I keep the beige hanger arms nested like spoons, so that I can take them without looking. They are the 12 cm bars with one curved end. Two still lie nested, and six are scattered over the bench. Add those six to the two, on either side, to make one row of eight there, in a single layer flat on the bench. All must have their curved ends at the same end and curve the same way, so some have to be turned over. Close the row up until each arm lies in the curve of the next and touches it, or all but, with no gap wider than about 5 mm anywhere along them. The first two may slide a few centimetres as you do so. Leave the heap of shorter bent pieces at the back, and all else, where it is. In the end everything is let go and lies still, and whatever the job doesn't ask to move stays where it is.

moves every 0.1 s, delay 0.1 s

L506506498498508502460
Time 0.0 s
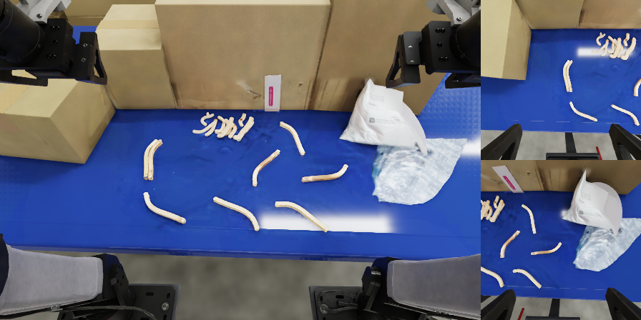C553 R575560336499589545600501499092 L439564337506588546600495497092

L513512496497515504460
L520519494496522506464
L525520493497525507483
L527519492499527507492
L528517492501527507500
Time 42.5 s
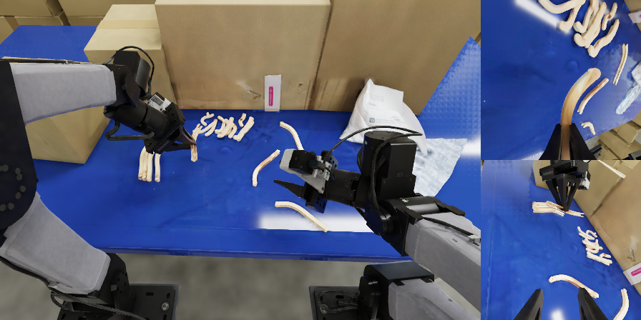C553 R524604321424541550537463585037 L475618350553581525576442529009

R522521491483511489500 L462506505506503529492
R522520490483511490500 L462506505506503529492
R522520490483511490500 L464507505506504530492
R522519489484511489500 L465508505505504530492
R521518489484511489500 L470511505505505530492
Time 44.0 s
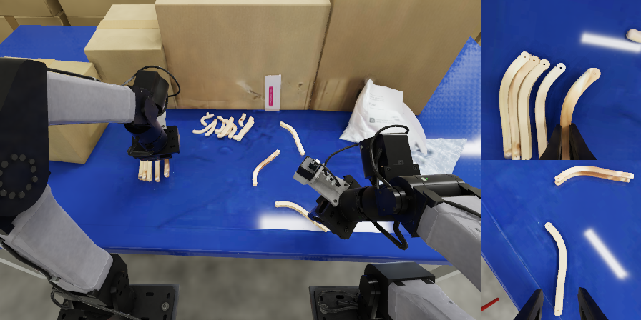C553 R543623312466587535563494577037 L456635354502594533599493514009

R509510496490506493500 L495512498499499503492
R507507498492505494500 L495512496498499503492
R506507498494504495500 L495511496498499503492
R505507499494504495500 L495510496498499503492
R505509499493504495500 L495511496497499503492
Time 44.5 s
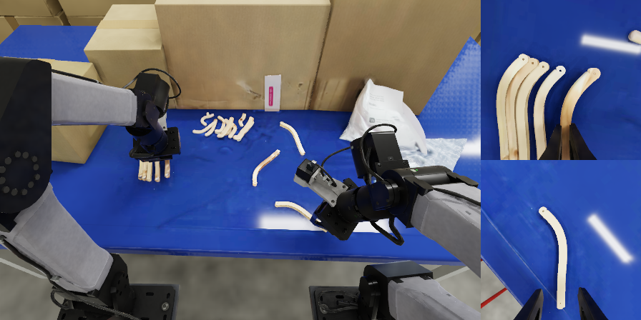C553 R544626311472592528567497574037 L456636354502594535599493514009

R505510499493504495500 L495511496497499503492
R505507501495504496500 L495511496497499503492
R504503502497502497500 L495509496497499503492
R503500504 L495508495497499503492
R501499504 L495508495497499503492
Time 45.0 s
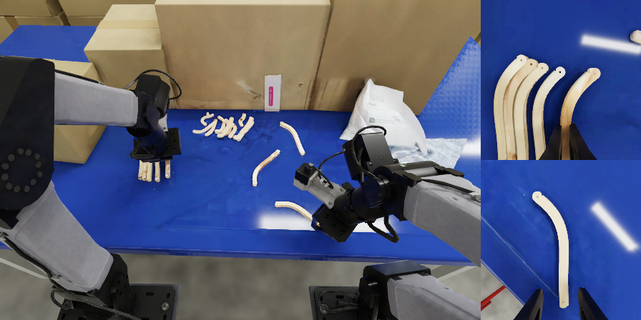C553 R545629311477594523569500572037 L456637354502594534599493514009

R501500503 L495508495497499503492
R501500503 L495507495498499503492
R501500503 L496505496
R501500502 L498502498
hold
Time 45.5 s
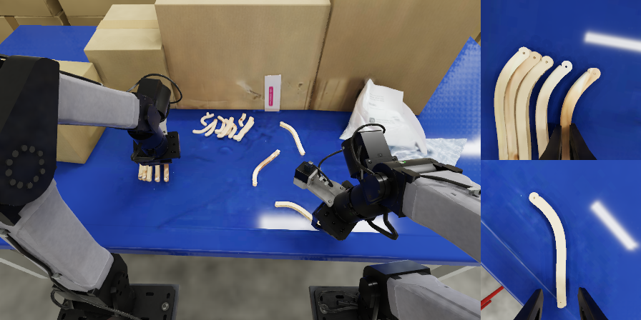C553 R545629311478595522570500572037 L454639353499595532599496515009

hold
hold
hold
R499503502 L497499500500501500492
R497507503 L493499499500502500492
R498510502 L491499500
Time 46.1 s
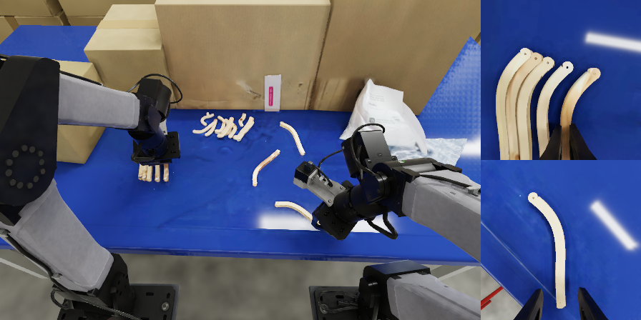C553 R545630312478595522570499572037 L454639353499595532599497514009

R498512500 L491499500
R499512498 L491498500
R500513495 L491499500
R500512494 L491499500
R500511493 L492499500
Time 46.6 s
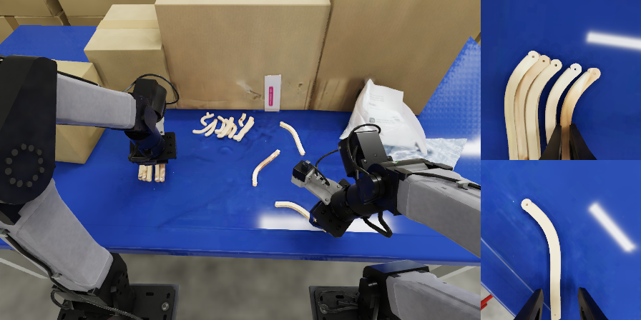C553 R545631314478594524569498572037 L451639353498595532599498512009

R500510493 L496499499
R500509492
R500508492 L502500498
R500508491 L502501498
R500508491 L502501498
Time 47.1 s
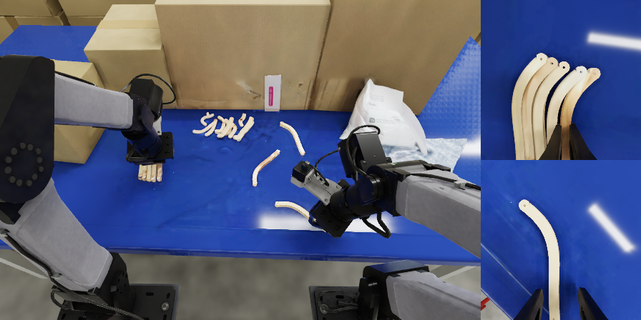C553 R545632313478594524569498572037 L450639354497594533599499513009

R500506493 L502501498
R500503497 L502501498
L502501498499500497492
L502501498
L502501498
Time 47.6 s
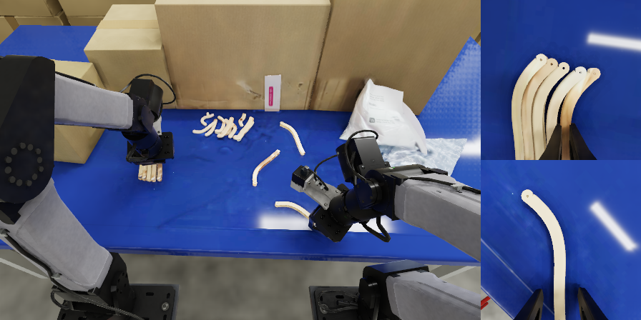C553 R545634312478595523569499572037 L450639354497594533599498513009

L502501498
L501501498
L500501498
L500501498
L500501498
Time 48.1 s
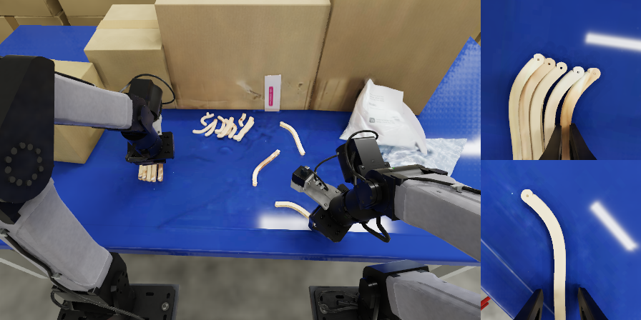C553 R545634312478595523569499572037 L451639354499594533599497512009

L500501498
L500501498
L500500498
L500500498
L500500498
L500500498
L500501498
L500500498
hold
R500500499500500500463 L500500499500500500514
R500500499500500500463 L500500499500500500509
R500500500500500500485 L500500500500500500506
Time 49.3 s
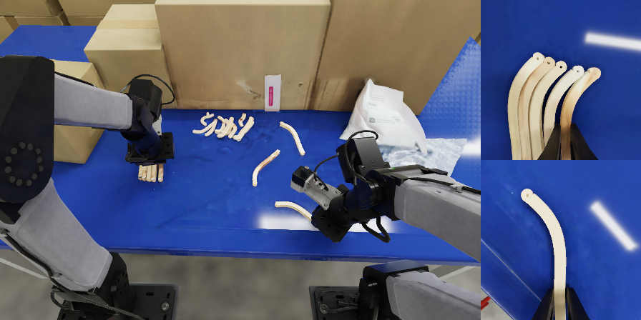C553 R545634312478595523569499572008 L451640353500595533599496512019

R500500500501500500492 L498498501
R500500500501500500492 L499498501
R500500500500500500492 L499498501
L499498501
L499493501
L499487501
R500493500 L499478501
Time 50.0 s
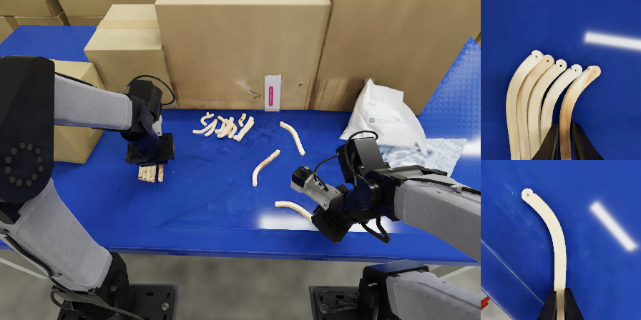C553 R545634312478595523569499572008 L451640352500595532599496512017

R500487500 L499470503
R500481500500501501492 L500464509504500500500
R499476502500502503492 L500463511505499499500
R496475505499506507492 L501469510506497494500
R492478506497509512492 L502475508507496490500
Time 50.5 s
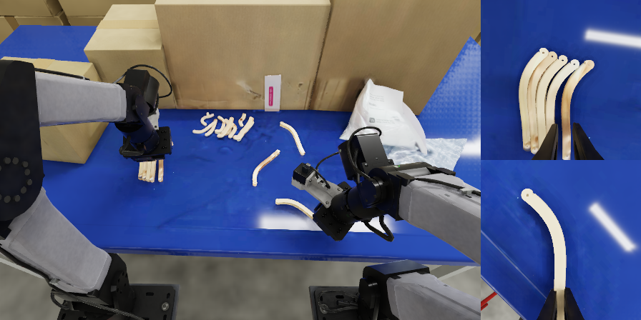C553 R545629312477594524571499570008 L451632351501595531599494513017

R485478509495512518492 L505477508509494484500
R478477513494513522492 L509477509510492480500
R472476517493513525492 L513479508510492476500
R469475519492514526492 L516481509511492475500
R467474523493514527492 L519480512513493474500
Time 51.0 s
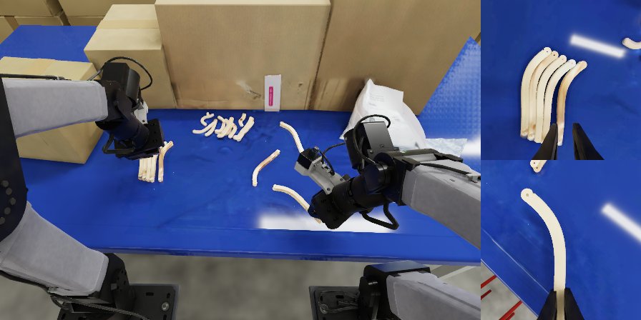C553 R540626315463591520579519559008 L452627350516592536594475523017

R466472528494514528492 L520477515514493473500
R464471531494513528492 L521474517515494472500
R464470532494512529492 L520472518515494472500
R463470533494511529492 L521471518515495472500
R462469533494510529492 L522470518515495472500
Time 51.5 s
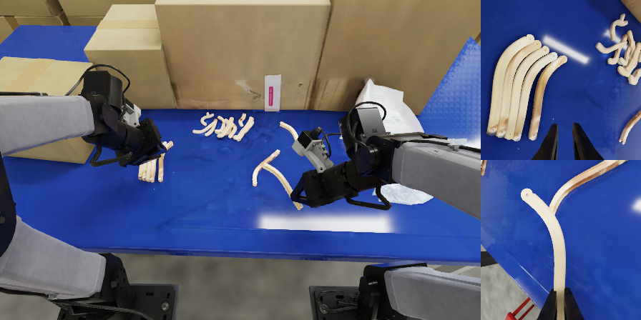C553 R531622322443580519579547539008 L458624350538581545579446530017

R461468533493508529492 L522469518515496472500
R461467534493508529492 L521468517515497472500
R462467535492507529492 L520467517515498472500
R462467534491506530492 L520466517515499471500
R462466534491505529492 L521464516515500471500
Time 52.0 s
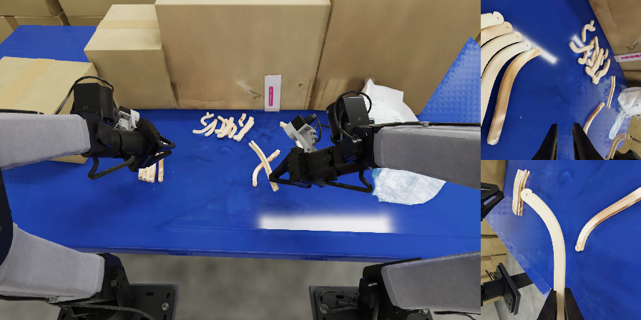C553 R520618331425564517566572520008 L464620351557562554555423532017

R462465534491504529492 L521463516515500471500
R462464533491503529492 L521464515515501472500
R463464533490503529492 L521465515514502472500
R463464532489502529492 L520467514513504472500
R463463532490500528492 L520468513513505473500
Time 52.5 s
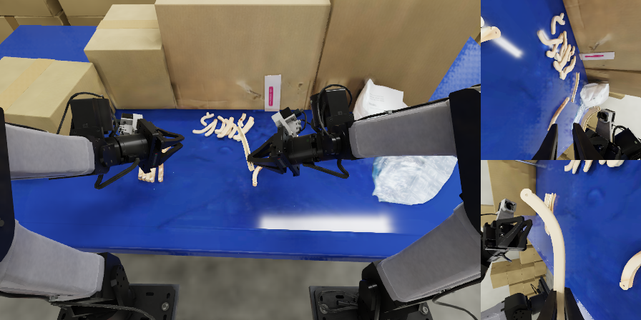C553 R508615340411544514544590499008 L471614353571537560524407529017

R473466525495499522492 L516469511513505480500
R475467522496498520492 L515469510513505484500
R477469519496498518492 L514469509514505486500
R477473518495497517492 L514474507512505487500
R482476514498497514492 L513479503511505490500
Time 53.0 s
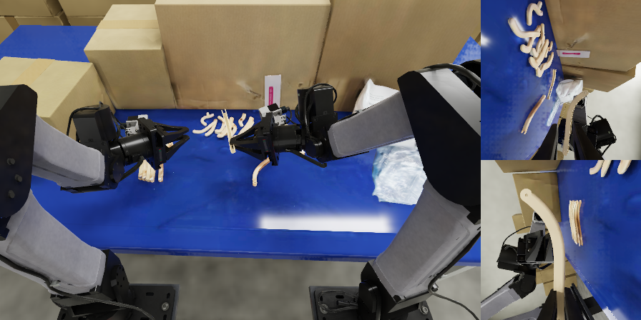C553 R498612346404527512525596484008 L474611356577519561503403526017

R485477511499497513492 L512478503511505492500
R486478509500496511492 L512478503511505494500
R486481508501496510492 L512482502510505495500
R486483507501496509492 L511484501509505495500
R487484506501497509492 L510486501509504495500
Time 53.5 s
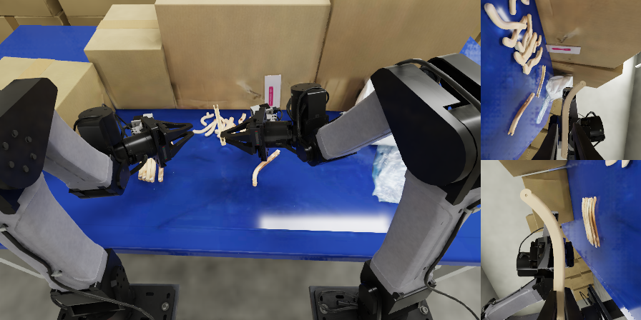C553 R493609348402517511514596476008 L476608357579510561495403523017

R487485506501497509492 L510486501508504495500
R489485506502497508492 L510486500509504496500
R492486506503497506492 L509486500509504497500
R495486506505497505492 L507487499508504499500
R496488506506497504492 L507488499508503499500
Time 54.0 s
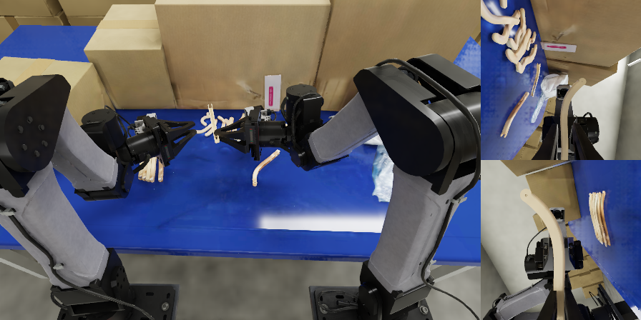C553 R491608348401513510510596472008 L477607358579507560491403522017

R497490505505497503492 L506489499508503500500
R497492504505497503492 L506489499508503500500
R497492504505497503492 L505491499507503500500
R498493503504497502492 L503493499505502500500
R499495501503498501492 L502495500504501500500
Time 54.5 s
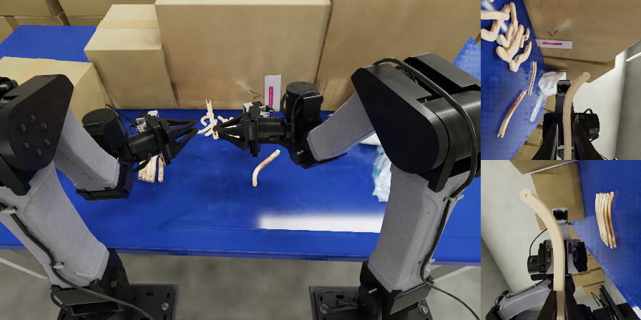C553 R490606349401510508508597475008 L479605357581504559491402518017

R500497500 L500497501
hold
hold
hold
L506498502500500501529
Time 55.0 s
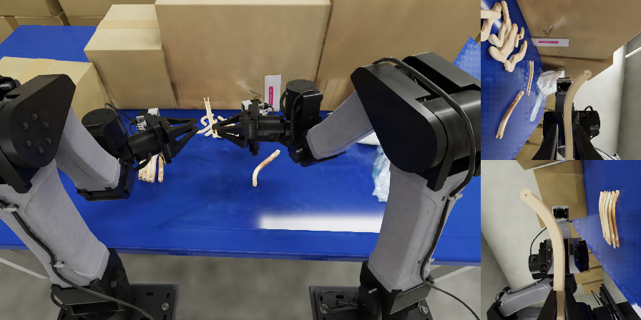C553 R489605349401510507508597476008 L479604357581502558492402515017

L512497503500501501529
L512497504500500501514
L509497508
L505497511500496501500
L505497512500496501500
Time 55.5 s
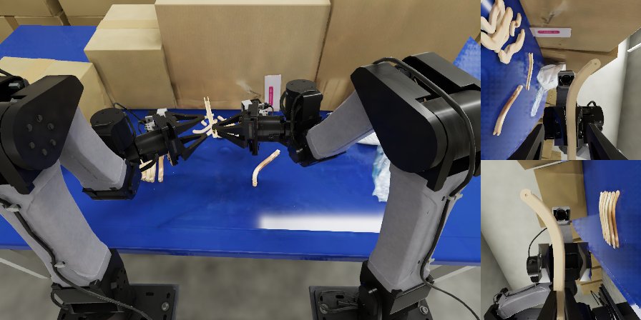C553 R489605349401510507508597477008 L485604356584502554493401515045

L504497512500495501500
L502499512499495501500
L502499512499495501500
L503499512499495500500
L502500512498495500500
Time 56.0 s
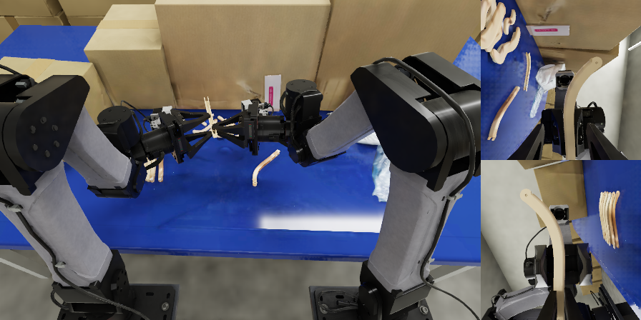C553 R489605349401510507508597477008 L488603356584502554493401514045

L499501511498495500500
L497501511498495501500
L496501510498495501500
L496501510498496501500
L497501510499496501500
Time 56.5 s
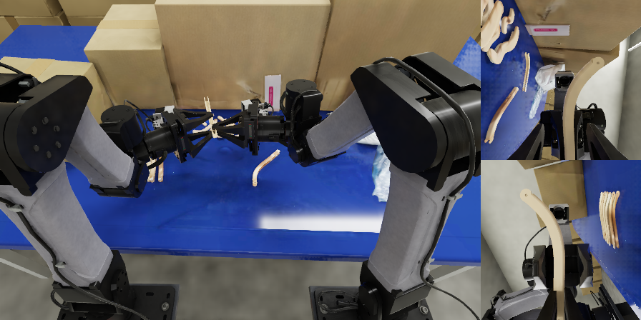C553 R489605349401510507508597477008 L488603357584502554493401515045

L497500508499496501500
L498501505
L499501502
hold
L500497500
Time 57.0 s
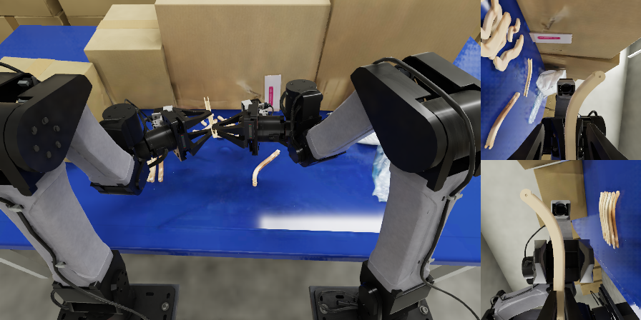C553 R489606349401510507508597477008 L487604360582504558493402518045

L501496499
L501496499
L500496499
L500496499
L500496499
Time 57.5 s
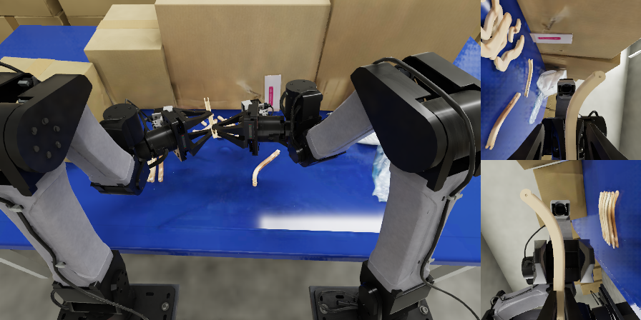C553 R489606349401510507508597477008 L487604359582504558493402517045

L500497499
hold
hold
L500500500500500499460
L500500500500500499460
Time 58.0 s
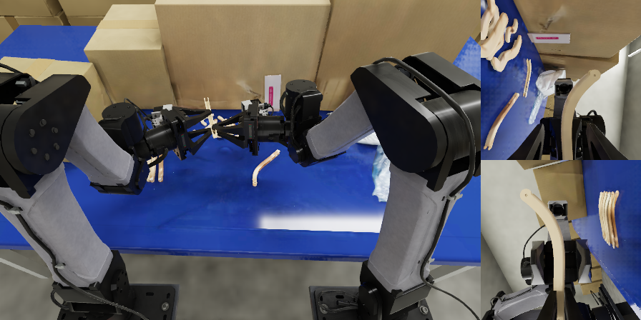C553 R489606349401510507508597477008 L487603359582504558493402516016

L500500500500500500477
L500500500500500500491
L500501500500500500492
L500500500500500500492
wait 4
R500500500500500500530
R500500500500500500530
R500500500500500500521
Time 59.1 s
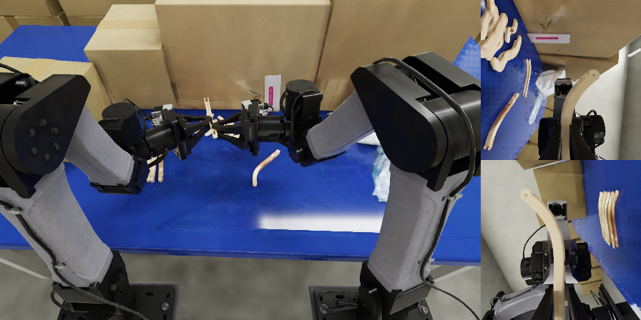C553 R489606349401510507508597477037 L487603359582504558493402516009

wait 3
R504500501 L494501499
R509500502 L488501497
R513500503 L485501495500500502492
R516500503500500499500 L483501493500500505492
R514501500500501495500 L485504491499500511492
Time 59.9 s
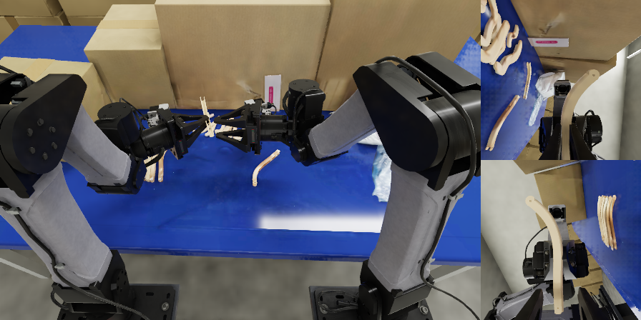C553 R493606351401510510508597476037 L484602360580503560494401514009

R511501496500501492500 L487510489497500516492
R511503494500502488500 L486519489494500520492
R512509496500505484500 L484526492491499523492
R514516497499506481500 L481530495490498526492
R514519498498507479500 L480531495490497528492
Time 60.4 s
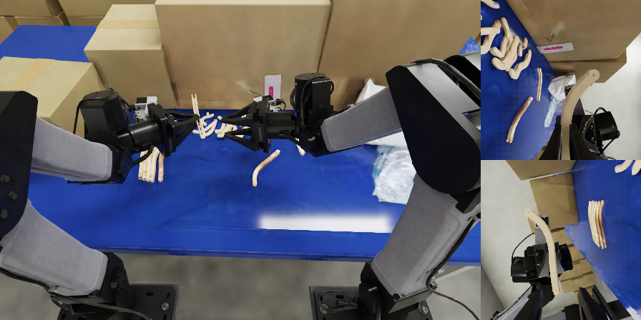C553 R497605350404523514520595478037 L479602359577520561516402512009

R514521497498507478500 L479533493490498529492
R514522495498507477500 L478533491490498529492
R513522493499505477500 L478532490490499529492
R512520493500505477500 L478529490490500529492
R511519492500503477500 L479526490491501530492
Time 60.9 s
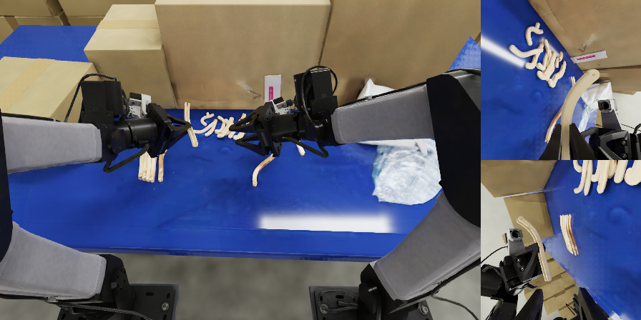C553 R503611349415547523542587474037 L473611359563548560548414519009

R511518492500503477500 L480524490491503530492
R511517493500503477500 L480523489491504529492
R512516493501503477500 L481523489490505529492
R512515493501502477500 L482524488490505529492
R513514493501502477500 L482526488489505529492
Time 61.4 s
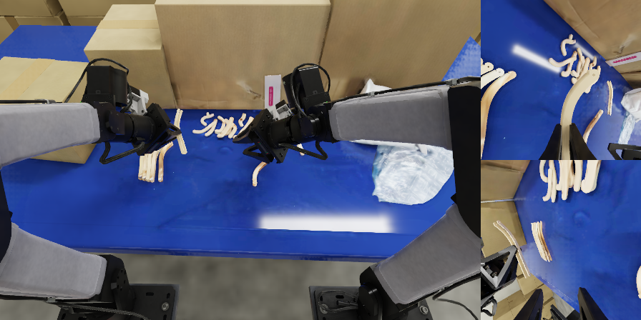C553 R507616345433570526565571473037 L465616358542571556577439520009

R512514494501501477500 L482529487487506529492
R513514494501501476500 L481529488486506529492
R513513494502501476500 L482528488486507528492
R514514494501501476500 L483527488486507528492
R514515495501500476500 L484527487486508528492
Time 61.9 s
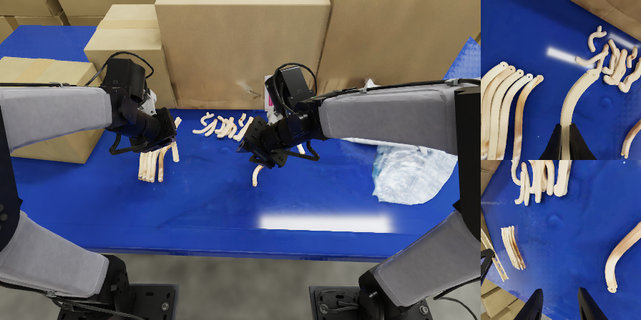C553 R509619343452583528580555474037 L462623357523585547592465518009

R515515496501500476500 L484527487486508529492
R515517496500500475500 L486527488487507524492
R515522494499500474500 L487528488488505520492
R515524494498500474500 L488527489490503514492
R516524494498499474500 L491525489492501509492
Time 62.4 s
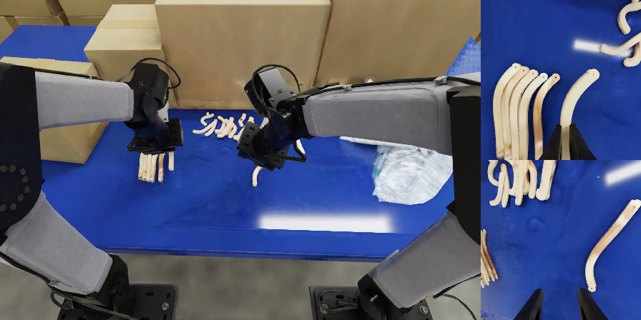C553 R511621342474591531591534477037 L459631356505593537599490511009

R514519496498500480500 L493519490494500506492
R514517497499500480500 L495518491495500504492
R513516496499499480500 L496519491495500504492
R511516496498499481500 L496520490494500503492
R511517496498499482500 L496521489494500503492
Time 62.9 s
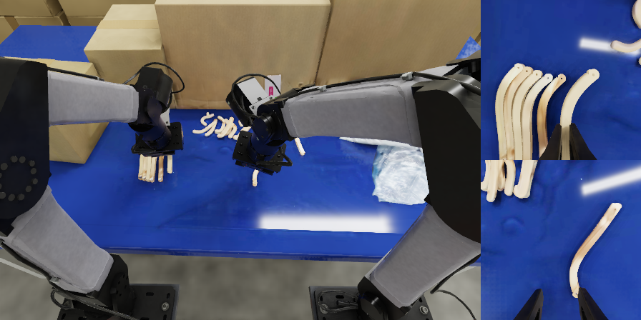C553 R512624342491594533596516479037 L458633356502593537599493511009

R512517496498499482500 L496520489494500503492
R511517496498499482500 L496520489494500503492
R510515496498499485500 L496518489495500503492
R510512497498500489500 L497517489495500503492
R510509497497500491500 L497516488495500502492
